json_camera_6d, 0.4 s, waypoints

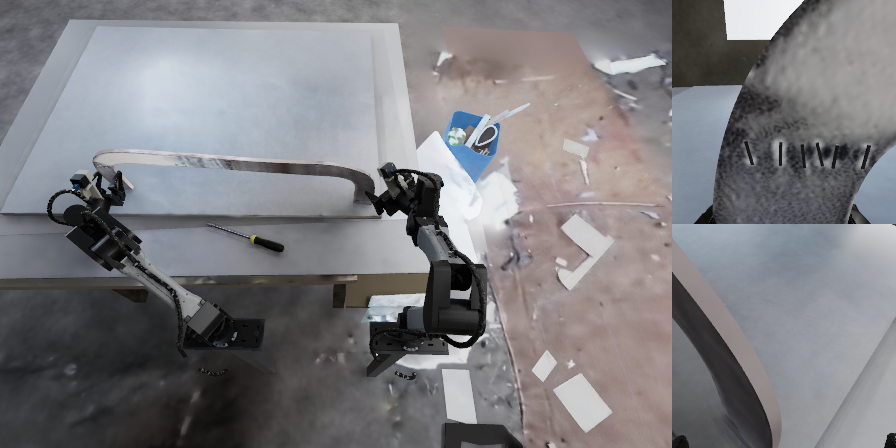R 128 -112 996, -52 -50 69, 77 -62 14, 92. L -680 -149 1054, 6 -93 35, 100 7 -1, 56. Camera 989, 2 -47 -88
{"right": {"position": [0.128, -0.112, 0.996], "rotation": [-0.358, -0.606, -0.710, 0.772, -0.620, 0.140], "gripper": 0.092}, "left": {"position": [-0.680, -0.149, 1.054], "rotation": [0.018, -0.350, -0.936, 0.998, 0.067, -0.006], "gripper": 0.056}}

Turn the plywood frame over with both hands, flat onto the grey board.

{"right": {"position": [0.105, -0.112, 0.992], "rotation": [-0.550, -0.514, -0.658, 0.441, -0.848, 0.294], "gripper": 0.093}, "left": {"position": [-0.678, -0.148, 1.057], "rotation": [0.003, -0.356, -0.935, 0.998, 0.064, -0.021], "gripper": 0.016}}
